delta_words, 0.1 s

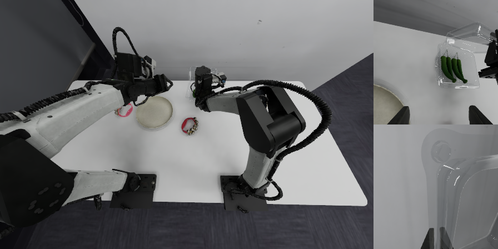R 83 393 489, 13 10 99, 1 99 -10, 7. L -104 390 371, 50 61 62, 83 -54 -14, 60. Camera 568, -1 92 39, 100 1 0

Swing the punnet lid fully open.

R right 3 down 13 away 12 tipnear 12 tipleft 1 close 1 L right 0 tipaway 0 close 1
